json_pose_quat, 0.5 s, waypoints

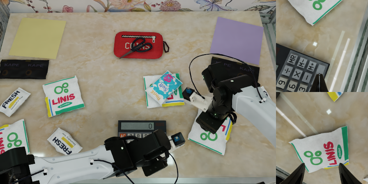R 260 -227 74, 2 1 -100, 77 -64 1, 60. L 152 -63 62, 20 -48 -85, -92 -38 0, 0. Camera -8 1 864, 42 1 -91, 0 -100 -1
{"right": {"position": [0.260, -0.227, 0.074], "rotation": [0.001, 0.904, 0.427, 0.009], "gripper": 0.060}, "left": {"position": [0.152, -0.063, 0.062], "rotation": [0.151, 0.801, -0.534, 0.225], "gripper": 0.000}}

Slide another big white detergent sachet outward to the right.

{"right": {"position": [0.258, -0.227, 0.068], "rotation": [-0.001, 0.902, 0.431, -0.003]}, "left": {"position": [0.154, -0.060, 0.057], "rotation": [0.148, 0.804, -0.531, 0.223]}}
